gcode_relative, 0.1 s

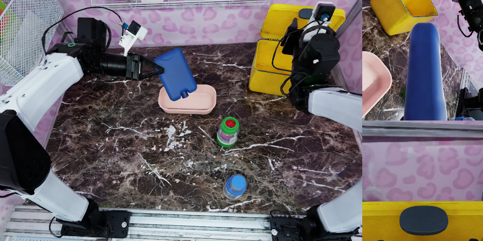R 516 -309 275, 97 -25 6, -25 -97 1, 65. L 386 107 250, 13 -92 -36, -60 -36 71, 25. Camera -4 -8 699, 46 9 -88, 4 -100 -8

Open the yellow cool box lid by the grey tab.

T1 G91 G1 X4.6 Y-0.9 Z0.5 A0.0 B0.0 C0.0 S63.8
T2 G91 G1 X0.0 Y0.0 Z0.0 A0.0 B0.0 C0.0 S0.0
